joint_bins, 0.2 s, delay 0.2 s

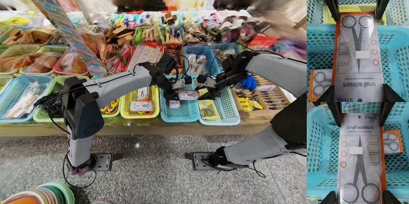R joints -9 105 82 -73 -36 -98, 327 -260 144, 1 59 -81, 100 -3 -1, 63. L joints -45 130 111 -40 29 38, 330 -145 135, -3 -67 -74, -100 4 1, 64. Camera 54 -11 575, 46 0 -89, -1 -100 -1

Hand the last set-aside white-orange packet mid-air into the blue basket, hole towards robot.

128 128 128 129 128 128 160 128 128 128 128 128 128 158
